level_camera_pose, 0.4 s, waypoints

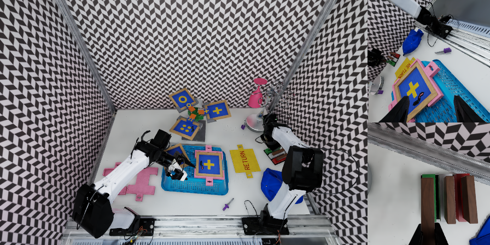R 492 821 491, 47 87 17, 36 -1 -93, 14. L 13 700 288, 83 51 -24, -52 55 -65, 60. Camera 905, -1 78 63, 100 1 0
R623705373547587517536499407014 L503675322583551476448555435060

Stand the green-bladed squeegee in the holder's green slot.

R624707373554582520536499407000
